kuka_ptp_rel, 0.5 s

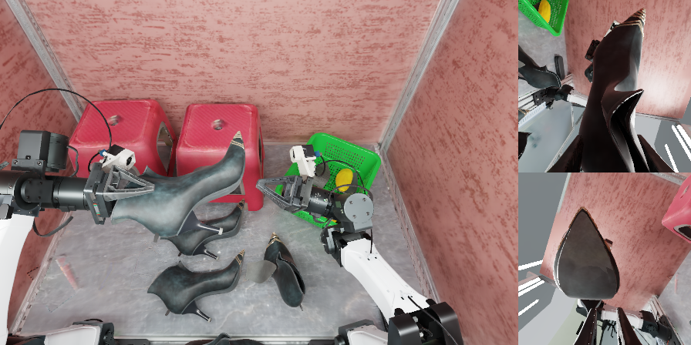R joints 15 70 42 62 -62 98, 255 -83 386, 17 95 25, 41 16 -90, 17. L joints -3 72 98 -82 78 -36, 189 128 436, 7 -98 -19, 6 -18 98, 49. Camera -121 -69 891, 63 -1 -78, 0 -100 1

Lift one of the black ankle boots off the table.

R: PTP_REL {A1 0.05, A2 0.01, A3 0.02, A4 -0.18, A5 0.04, A6 -0.06}
R: GRIP(8.9)
L: GRIP(5.6)
